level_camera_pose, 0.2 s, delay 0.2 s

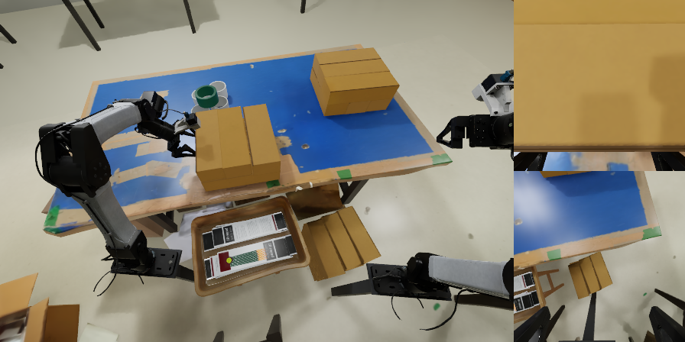R 468 408 327, 5 87 49, 100 -1 -7, 94. L -264 612 504, 63 77 10, 16 0 -99, 94. Camera 720, -4 85 53, 100 5 0
R617602332505587549600499493094 L434653376563577510516500401094

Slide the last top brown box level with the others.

R617602332505587549600499493095 L434653376563577510516500401095
